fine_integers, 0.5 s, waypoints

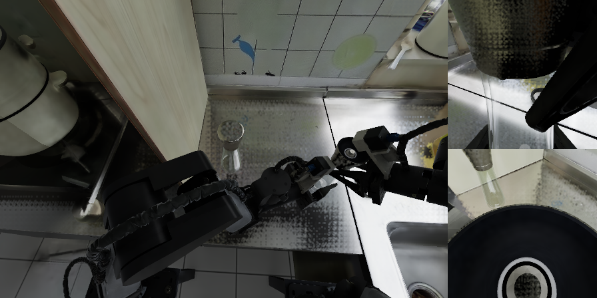R 271 -229 341, 47 69 -54, 83 -56 0, 45. L 269 -219 288, 42 -90 -9, -91 -42 1, 55. Camera 61 0 747, 51 7 -86, 8 -100 -3
27117,-22861,34112,-21428,-11348,-11666,4492,26886,-21874,28758,16081,-10132,14559,5500

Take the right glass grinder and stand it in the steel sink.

27159,-22777,34036,-21378,-11242,-11652,3623,26868,-21857,29186,15839,-10120,14687,8372
